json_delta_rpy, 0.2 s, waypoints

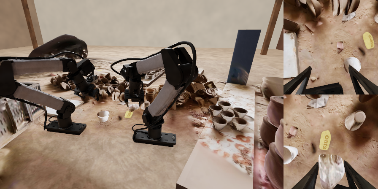R 164 -93 96, 37 14 -92, 29 -96 -3, 59. L 157 162 118, 45 -11 -89, -19 -98 2, 88. Camera -603 -283 489, 91 17 -39, 18 -98 0

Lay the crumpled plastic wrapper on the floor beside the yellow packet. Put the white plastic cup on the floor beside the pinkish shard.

{"right": {"position": {"x": -14.8, "y": 25.3, "z": -6.4}, "rotation": {"roll": -1.0, "pitch": -2.1, "yaw": -6.5}, "grip": 0.58}, "left": {"position": {"x": 4.0, "y": 10.5, "z": 3.7}, "rotation": {"roll": 1.6, "pitch": -0.1, "yaw": -9.2}}}
